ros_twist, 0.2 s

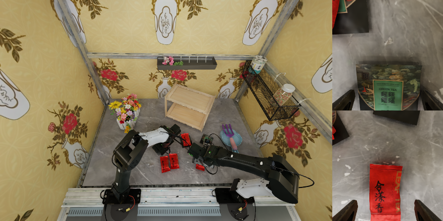R 182 -154 56, 35 -11 -93, -28 -96 1, 74. L 285 94 14, 19 18 -97, 69 -72 0, 91. Camera -116 71 883, 64 -1 -77, -1 -100 0

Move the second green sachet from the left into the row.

right_twist: {linear: {x: 0.000, y: 0.000, z: 0.000}, angular: {x: 0.00, y: 0.00, z: 0.00}}
right_gripper: {position: 0.075}
left_twist: {linear: {x: 0.000, y: 0.000, z: 0.000}, angular: {x: 0.00, y: 0.00, z: 0.00}}
left_gripper: {position: 0.088}
